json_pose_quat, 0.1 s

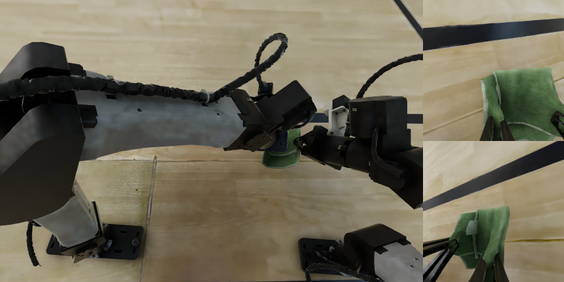R 238 -173 110, 55 35 -76, -9 -88 -46, 9. L 250 -98 100, 43 -36 -82, -16 -93 33, 9. Camera -25 42 562, 48 -1 -88, 6 -100 4
{"right": {"position": [0.238, -0.173, 0.110], "rotation": [0.216, -0.933, 0.109, -0.267], "gripper": 0.009}, "left": {"position": [0.250, -0.098, 0.100], "rotation": [0.181, 0.954, -0.039, 0.234], "gripper": 0.009}}

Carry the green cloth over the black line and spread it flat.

{"right": {"position": [0.233, -0.176, 0.105], "rotation": [0.208, -0.937, 0.114, -0.257], "gripper": 0.000}, "left": {"position": [0.246, -0.094, 0.108], "rotation": [0.185, 0.955, -0.045, 0.228], "gripper": 0.000}}
